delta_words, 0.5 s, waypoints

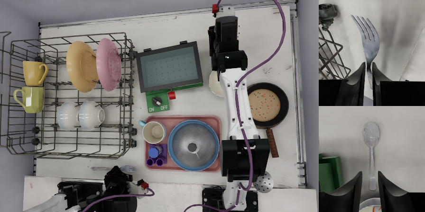R 69 778 285, -4 77 64, 100 1 6, 26. L -329 818 -188, 5 90 43, 0 43 -90, 9. Camera 876, -19 98 8, 98 19 0

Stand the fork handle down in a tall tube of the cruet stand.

R right 6 down 29 away 4 ccw 1 open 1 L right 9 up 26 near 2 tipaway 1 tipright 2 close 9
